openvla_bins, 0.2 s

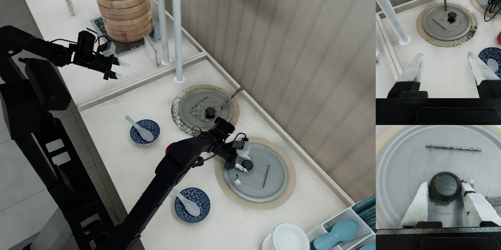R 225 155 994, 81 52 27, -32 78 -54, 44. L -237 -207 1017, 91 23 34, 1 82 -57, 63. Camera 920, -1 -57 -82

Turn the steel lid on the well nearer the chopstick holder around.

129 127 129 128 135 141 77 128 128 128 128 128 128 159
